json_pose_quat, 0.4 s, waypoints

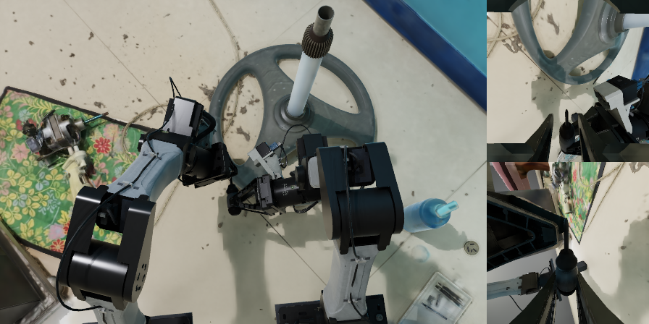R 248 -25 170, -6 94 -32, -9 -33 -94, 26. L 312 -8 174, -6 -50 -86, 8 -86 50, 37. Camera 107 -25 1145, 23 -2 -97, -9 -100 0
{"right": {"position": [0.248, -0.025, 0.170], "rotation": [0.579, -0.813, 0.018, 0.049], "gripper": 0.026}, "left": {"position": [0.312, -0.008, 0.174], "rotation": [0.259, 0.964, 0.031, -0.040], "gripper": 0.037}}

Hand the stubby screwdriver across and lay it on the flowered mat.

{"right": {"position": [0.248, -0.026, 0.171], "rotation": [0.578, -0.815, 0.014, 0.044], "gripper": 0.000}, "left": {"position": [0.302, -0.013, 0.159], "rotation": [0.251, 0.966, 0.031, -0.048], "gripper": 0.036}}
